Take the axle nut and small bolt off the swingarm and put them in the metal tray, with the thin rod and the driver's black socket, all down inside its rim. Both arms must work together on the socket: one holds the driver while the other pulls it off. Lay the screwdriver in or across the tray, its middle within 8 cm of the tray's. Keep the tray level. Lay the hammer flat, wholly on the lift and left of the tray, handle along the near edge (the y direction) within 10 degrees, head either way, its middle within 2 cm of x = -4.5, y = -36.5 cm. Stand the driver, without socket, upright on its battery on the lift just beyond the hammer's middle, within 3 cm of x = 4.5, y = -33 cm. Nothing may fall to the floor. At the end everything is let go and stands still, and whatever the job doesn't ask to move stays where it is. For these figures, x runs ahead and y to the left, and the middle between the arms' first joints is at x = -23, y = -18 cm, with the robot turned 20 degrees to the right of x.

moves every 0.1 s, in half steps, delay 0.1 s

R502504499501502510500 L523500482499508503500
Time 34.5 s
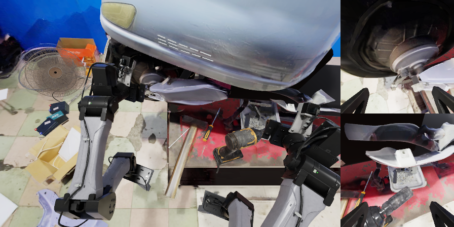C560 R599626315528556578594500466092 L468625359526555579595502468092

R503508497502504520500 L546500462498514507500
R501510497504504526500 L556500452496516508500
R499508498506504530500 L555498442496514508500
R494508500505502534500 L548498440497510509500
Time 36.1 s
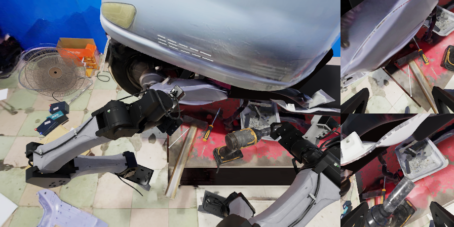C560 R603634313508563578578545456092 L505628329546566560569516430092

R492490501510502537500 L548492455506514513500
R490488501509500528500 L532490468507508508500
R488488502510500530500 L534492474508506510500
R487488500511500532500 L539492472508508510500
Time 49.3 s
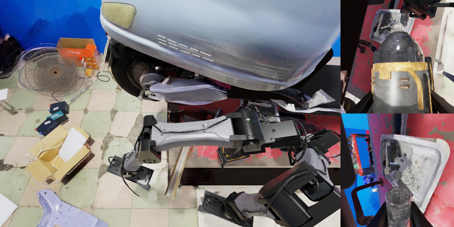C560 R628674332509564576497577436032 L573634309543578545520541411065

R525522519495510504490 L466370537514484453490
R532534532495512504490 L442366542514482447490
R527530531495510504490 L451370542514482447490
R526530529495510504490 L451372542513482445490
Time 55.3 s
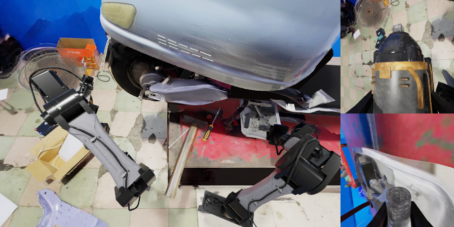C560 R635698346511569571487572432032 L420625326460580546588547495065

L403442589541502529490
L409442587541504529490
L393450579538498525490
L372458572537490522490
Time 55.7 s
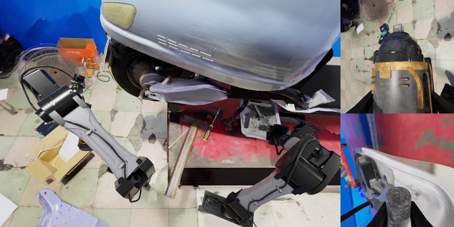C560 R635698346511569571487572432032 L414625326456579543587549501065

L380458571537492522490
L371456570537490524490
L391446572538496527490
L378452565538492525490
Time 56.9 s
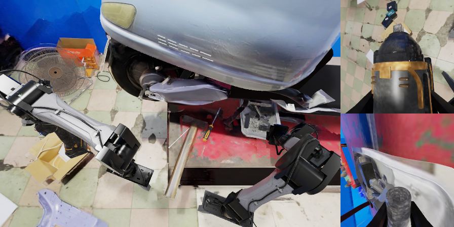C560 R634698346511569571487572432032 L388633322453584525587541528065

L367464531532482525490
L368462527530478526490
L365464524531476524490
L382462531530484528490
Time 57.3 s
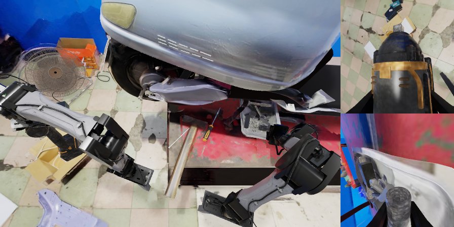C560 R634698346511569571487572432032 L377637319453586518584537539065

L390466530528486527490
L400466529528488527490
L404470527526488523490
L408472526526488521490
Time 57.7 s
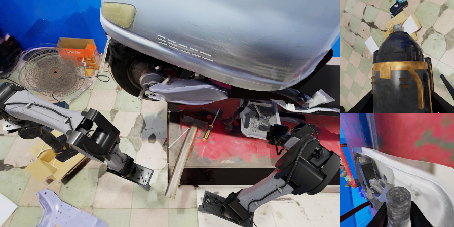C560 R634698346511569571487572432032 L370639318452587514581537546065

L414470526525490523490
L422470526525492523490
L428470526525494523490
L428472526524494522490
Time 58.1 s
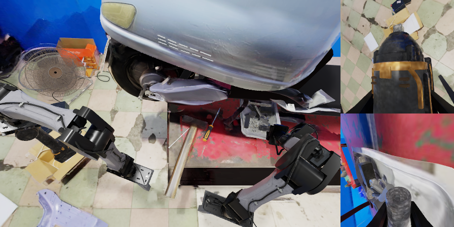C560 R634698346511569571487572432032 L366641317454588511579535551065

L428476526523494520490
L428478526521494520490
L434476524521496520490
L439474524522498522490
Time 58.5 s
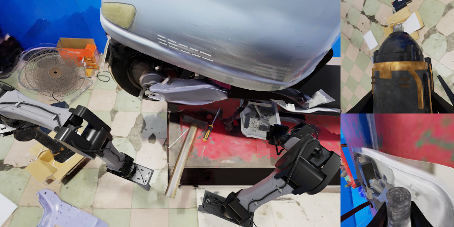C560 R634698346511569571487572432032 L364642317454588510578534553065

L441470526522498522490
L444468527522500522490
L444468529522500522490
L444468529522500522490
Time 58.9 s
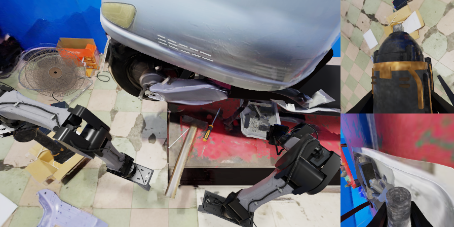C560 R634698346511569571487572432032 L363642316455589509577534554065

L447470530522500522490
L451470529520502523490
L457470529518504522490
L464470526515504520490
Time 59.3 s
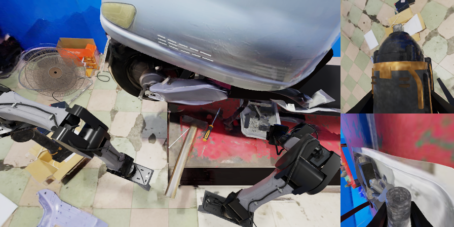C560 R634698346511569571487572432032 L360642316453587511575533557065

L469474521510504518490
L475478514507502515490
L480482509504502513490
L483486506503500509490
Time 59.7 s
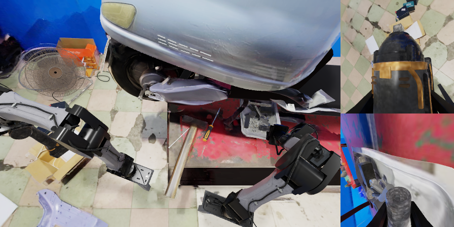C560 R634698346511569571487572432032 L358641319450585516575534557065

L485486505503500509490
L485488505503500509490
L485488505503500509490
L485488505503500509490
L485488505503500509490
L485488505503500509490
L485488505503500509490
L485488505503500509490
L485488505503500509490
L485488505503500509490
R500500500500500500514 L485488505503500509490
R500500500500500500507 L485488505503500509490
R500500500500500500506 L485488505503500509490
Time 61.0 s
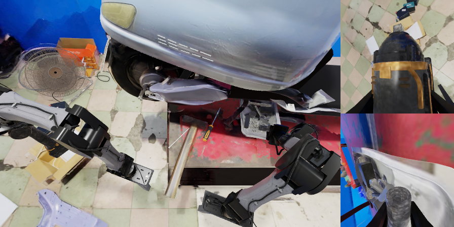C560 R634698346511569571487572432037 L358640319449585516575534557065

L485488505503500509490
L485488505503500509490
L485488505503500509490
L485488505503500509490
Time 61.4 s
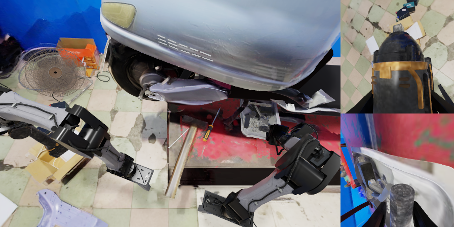C560 R634698346511570571487572432039 L358640319449585516575534557065

R499480484 L485488505503500509490
R495460466 L485488505501502510490
R487422441 L485488505501502510490
R477386423 L485488505501502510490
R454396437503496491500 L485488505501502510490
R425432457501492483500 L485488505501502510490
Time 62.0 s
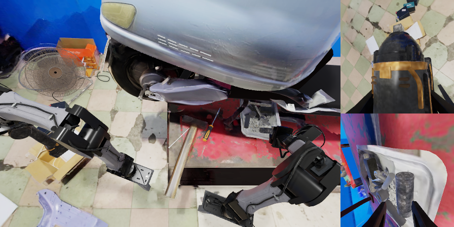C560 R633688338513570570487571431039 L358640319449585516575534557065

R404478471496488482500 L485488505503500509490
R399504481494490481500 L483486506501500510490
R412498489498492473500 L483484506501500510490
R427488497502496468500 L483484506503500509490
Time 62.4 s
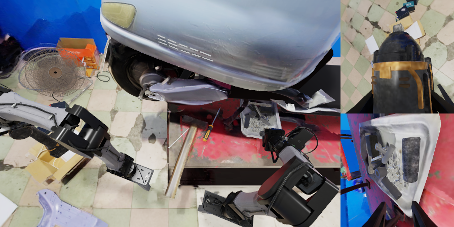C560 R617686333511572569497569428039 L358641319450585516575533557065

R461474504507500470500 L482484504503500509490
R466470507510502467500 L482484504503500509490
R460470507510504467500 L483484506501500510490
R439474505510500465500 L483484506503500509490
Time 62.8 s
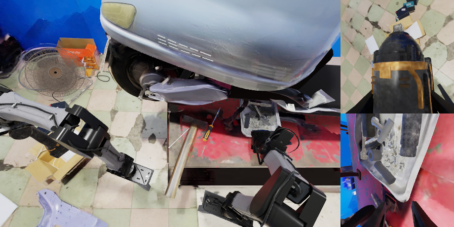C560 R604687332515573567510566426039 L358641319450585516575533557065

R460472507512504473500 L483484506503500509490
R466470507511508475500 L482484504503500509490
R461468504510508473500 L483484506503502509490
R441468505508504472500 L483484506501500510490
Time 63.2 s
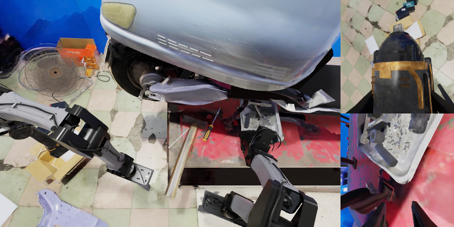C560 R593688332520572566523562425039 L358641319450585516575533557065

R461470502510508478500 L483484506503500509490
R466474499504512482500 L483484506503500509490
R459480490498512482500 L482484504503500509490
R439480488492506482500 L483484506503500509490
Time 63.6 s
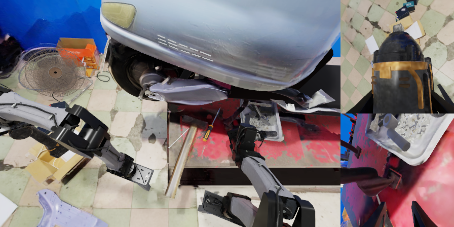C560 R581686333525570567534558426039 L358641319450585516575533557065

R459476490495508485500 L483484506503500509490
R467468494497512484500 L483484506503500509490
R460466494494512483500 L483484506503500509490
R439468495492508482500 L483484506503500509490
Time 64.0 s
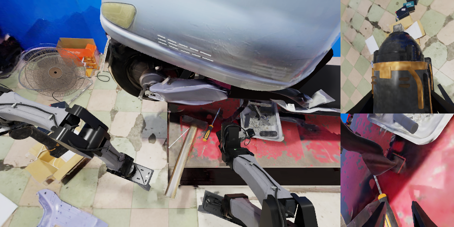C560 R570685332527572564543550425039 L358641319450585516575533557065

R460478494491510486500 L483484506503500509490
R467488488488512483500 L483484506503500509490
R461490483485512480500 L483486506503500509490
R440486484484506478500 L485486505503500509490
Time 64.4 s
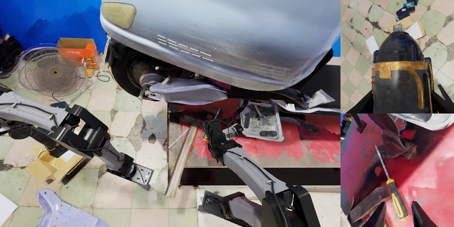C560 R558683332530574560550542424039 L358641319450585516575534557065

R460484486490508482500 L485490505503500508490
R469488483492510482500 L485490505503500508490
R465494482491510478500 L485490505503500508490
R444494483490506476500 L485490505503500508490
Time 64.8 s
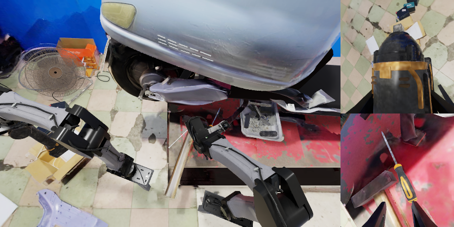C560 R547682332534575557555533423039 L358640319449585516575534557065

R460492486496506480500 L485490505503500508490
R467494483498506480500 L485490505503500508490
R467498483496506476500 L485490505503502508490
R447502486495502472500 L485490505503500508490
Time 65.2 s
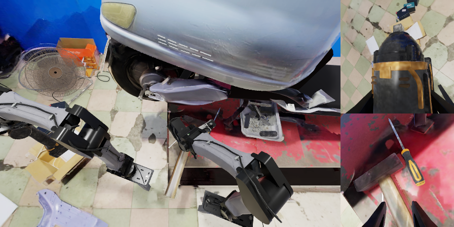C560 R535683331537575554561524424039 L358640319449585516575534557065

R462498487497504478500 L485490505503500508490
R468496485498504475495 L485492505503500508490
R468498485498504473495 L487492504503500508490
R451502487496500470500 L487492504503500508490
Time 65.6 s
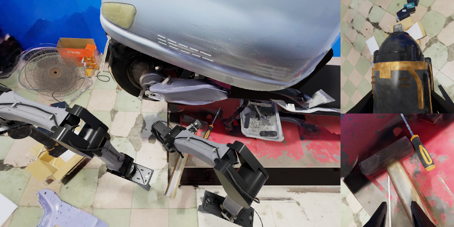C560 R523685330541574553565517426036 L358640319449585516574534557065

R470500485496500476500 L487492504503500508490
R480496483496500474500 L487492504503500508490
R481494487498502473500 L487492504503500508490
R473508490497500472500 L487492504501500508490
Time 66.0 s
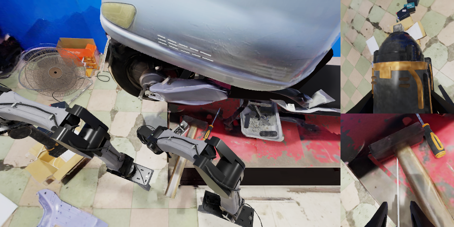C560 R512687329544573552569509428035 L358640319449585516574534557065

R476524485498498473500 L487492504503500508490
R501538485498500475500 L485492505503500508490
R518538492500504481500 L484492503503500508490
R525524498504506486500 L487492504501500508490
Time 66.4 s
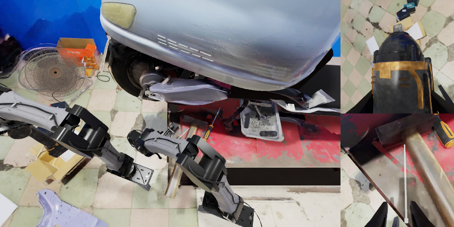C560 R505693327548571551572502430035 L358640319449585516574534557065

R523522501505504490500 L485492505503500508490
R521524501508504491500 L485492505503500508490
R521528501508504491500 L486492502503500508490
R521524501505504490500 L485492505503500508490
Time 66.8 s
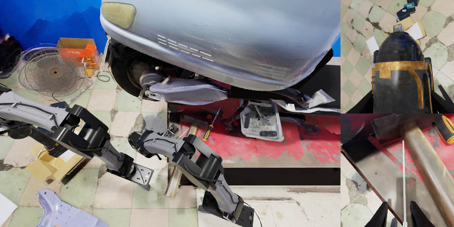C560 R506697327549571550571500430035 L358640319449585516574534557065

R520520502506504492500 L485492505503500508490
R520518502506504492500 L487492504503500508490
R521520501506504492500 L485492505503500508490
R523522499505504490500 L485492505503500508490
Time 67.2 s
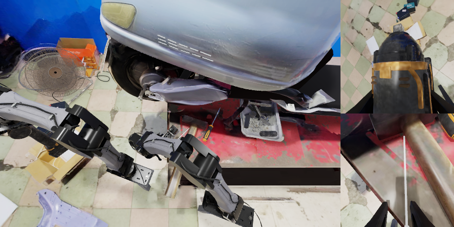C560 R505700327549571551571500430035 L358640319449585516574534557065

R523520499505504490500 L485492505503500508490
R523514501506504492500 L487492504503500508490
R523510499506504492500 L485492505503500508490
R525510498503504491500 L485492505503500508490
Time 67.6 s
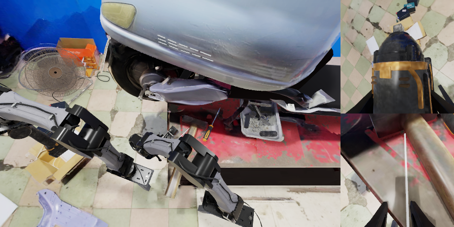C560 R505702327549570551572501430035 L358640319449585516574534557065

R524510496503504491500 L485492505503500508490
R524510496503504491500 L485490505501500508490
R524510496503504491500 L485492505503500508490
R522510495501504491500 L484492503503500508490
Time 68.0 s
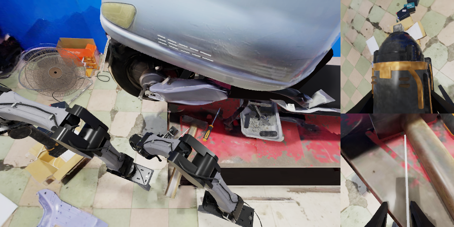C560 R506702328550569552571502430035 L358640319449585516574534557065

R517510494498504494500 L484492503503500508490
R512510492496502495500 L485492505503500508490
R510510491494502496500 L485490505501500508490
R507510489493500498500 L485490505503500508490
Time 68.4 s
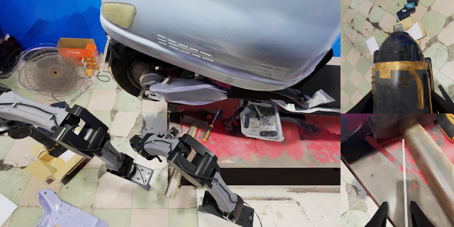C560 R507702328552566554571502429035 L358640319449585516574534557065

R507510489491502499500 L484490503503500508490
R504510488491500499500 L486490502503500508490
R503510489491500499500 L485490505503500508490
R503510489491500499500 L485490505501500508490
R506508492493500498500 L485490505503500508490
R503508491493500498500 L485492505503500508490
R503508491493500498500 L484490503503500508490
R503508491493500498500 L485490505503500508490
R506508492493500498500 L485490505503500508490
R506508492493500498500 L485490505503500508490
R506508492493500498500 L485490505503500508490
R503508491493500498500 L485490505501500508490
R503508491493500498500 L485490505503500508490
R503508491493500498466 L486490502503500508490
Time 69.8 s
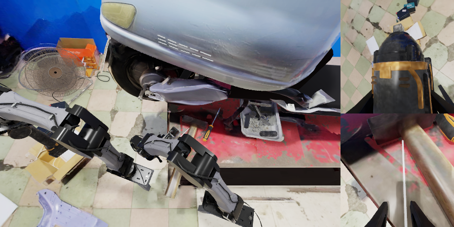C560 R507702328552565555571502429035 L358640319449585516574534557065

R506508492493500498465 L486490502503500508490
R503508491494500500486 L487490504503500508490
R501508491494500500500 L485490505503502508490
R501508491494500500500 L487490504503500508490
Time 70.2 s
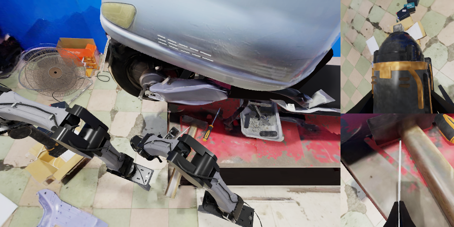C560 R508701328553565555571502429003 L358640319449585516574534557065

R502508493494500500500 L487490504503500508490
R502508493494500500498 L485490505503500508490
R501508491494500500498 L485490505503500508490
R501508491494500500498 L487490504503502508490
R502508493494500500498 L487490504501502508490
R502508493494500500498 L485490505501500508490
R502508493494500500498 L487490504503500508490
R501508491494500500498 L487490504503500508490
R502508493494500500498 L487490504503500508490
R502508493494500500498 L485490505503500508490
R502508493494500500498 L485490505503500508490
R499508492494500500498 L487490504503500508490
R501508491494500500498 L487490504503500508490
R502508493494500500498 L487490504503500508490
R492492490494500500498 L485490505503500508490
R482476489494500500498 L487490504503500508490
R477452489 L485490505503500508490
R473430490 L485490505501500508490
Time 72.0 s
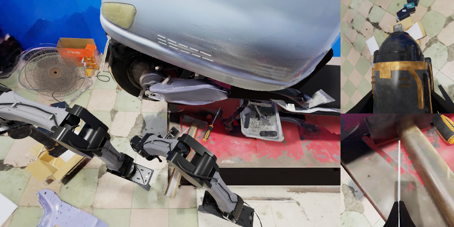C560 R508701327554566552571498429003 L358640319449585516574534557065

R479406494504500507498 L487490504501500508490
R488386502511500509498 L486490502503500508490
R521386506518496504498 L485490501503500508490
R543384509524490503498 L486490502503500508490
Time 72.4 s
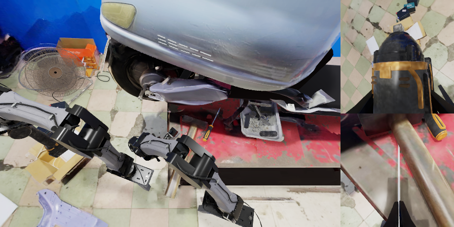C560 R508699322556570544569489429003 L358640319449585516574534557065

R554388510527488499498 L485490505503500508490
R566392514530484494498 L487490504503500508490
R568394522534482493498 L487490504501500508490
R575396528535480493498 L487490504503500508490
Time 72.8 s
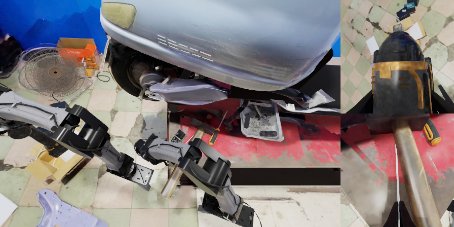C560 R518695315555571543571486431003 L358640319449585516574534557065

R553400539538484494498 L487490504503500508490
R549410541537484496498 L486490502503500508490
R547420539537482496498 L487490504503500508490
R562420534537480496498 L487490504503500508490
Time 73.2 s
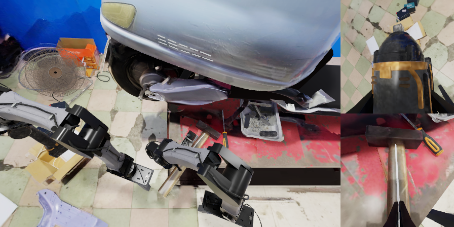C560 R531690313558567547574481435003 L358640319449585516574534557065

R537420543539482502498 L485490505503500508490
R535422549539484504498 L487490504503500508490
R545424553538484500498 L487490504503500508490
R562426547537484498498 L485490505503500508490
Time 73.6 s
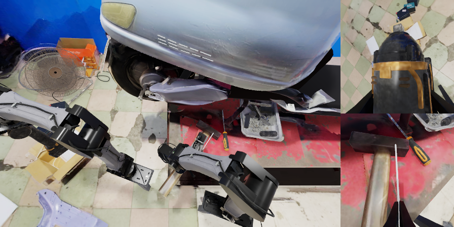C560 R542688311556566550577479440003 L358640319449585516574534557065

R539426548538486500498 L485490505503500508490
R537428555537488503498 L487490504503500508490
R545432559533490506498 L487490504503500508490
R567432556532494506498 L485490505503500508490
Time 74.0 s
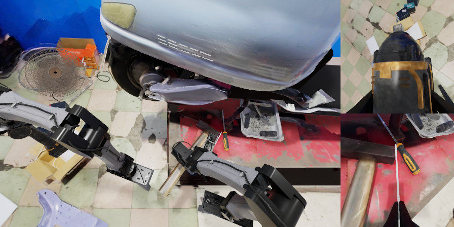C560 R553687311555565552580478444003 L358640319449585516574534557065

R542432556532494508498 L487490504503500508490
R537436561532490506498 L485490505503500508490
R544444563527490506498 L487490504503500508490
R566444565528494508498 L487490504501500508490
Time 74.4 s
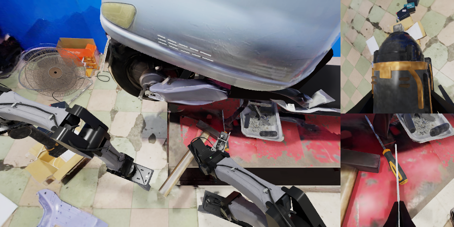C560 R565687311553568551581478445003 L358640319449585516574534557065

R545434565532494506498 L487490504503500508490
R543434572533490504498 L486490502503500508490
R550436576532490502498 L484490503503500508490
R572438579532494502498 L487490504503500508490
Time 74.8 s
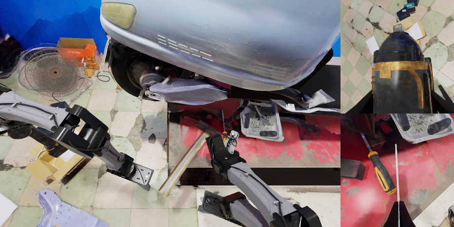C560 R574689312550573547582479446003 L358640319449585516574534557065

R553430577537494498498 L487490504503500508490
R552426586538486494498 L485490505503500508490
R561430589539482489498 L485490505503500508490
R585436592535482486498 L485490505503500508490
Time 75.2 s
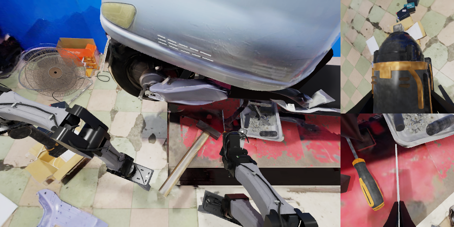C560 R583691315545577546584482448003 L358640319449585516574534557065

R566430586537484484498 L487490504503500508490
R567424596539480479498 L487490504501500508490
R581424600539482477498 L485490505503500508490
R599430602538482475498 L486490502503500508490
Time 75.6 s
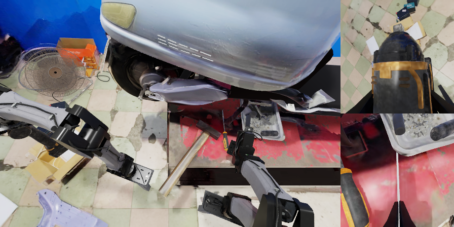C560 R591695319538579548588485455003 L358640319449585516574534557065

R585418592537490473498 L486490502503500508490
R567402583539496470498 L487490504503502508490
R557394576541500470498 L487490504503502508490
R579400586541498470498 L485490505503500508490
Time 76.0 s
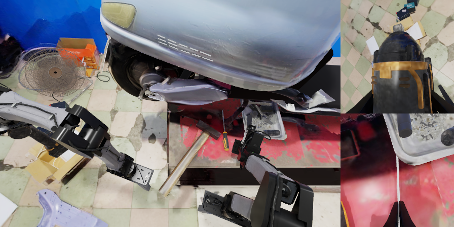C560 R596700322533580550591486462003 L358640319449585516574534557065

R579400586541500470498 L485490505503500508490
R573398581541502470498 L485490505501502508490
R589400584537502467498 L487490504503500508490
R586398581538504469498 L487490504503500508490
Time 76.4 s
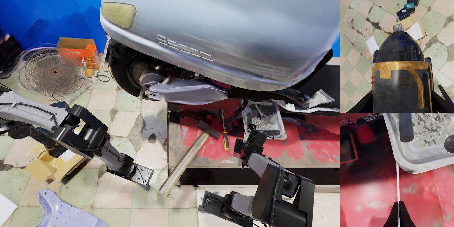C560 R598701325530580552593487466003 L358640319449585516574534557065

R583396578538506469498 L487490504503500508490
R572392567539510466498 L485490505503500508490
R595400578537506465498 L487490504503502508490
R595400578537506467498 L487490504503500508490
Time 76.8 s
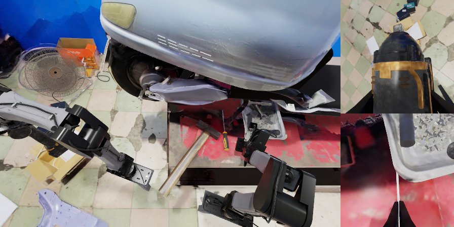C560 R600702327527581553595488470003 L358640319449585516574534557065

R590398574537508467498 L485490505501500508490
R500500500500500500498 L487490504503500508490
R500500500500500500498 L487490504503500508490
L487490504503500508490
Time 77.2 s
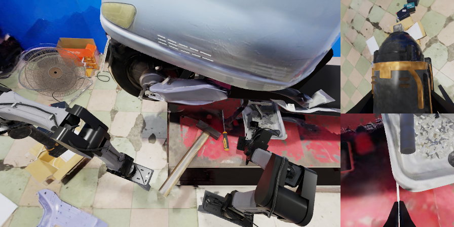C560 R601702330525580555595489472003 L358640319449585516574534557065

R509494501 L485490505503500508490
R499494492 L487490504503500508490
R490492482 L487490504503500508490
R482492470 L485490505503500508490
R475494458 L485490505503500508490
R472494454 L487490504503500508490
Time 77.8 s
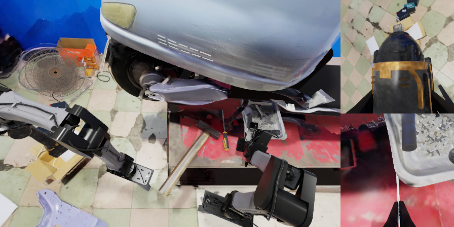C560 R600702328525579556596490472003 L358640319449585516574534557065

R472494454 L487490504503500508490
R475494458497506497498 L485490505501500508490
R478494459497506497498 L487490504501500508490
R490494470496508495522 L487490504503500508490
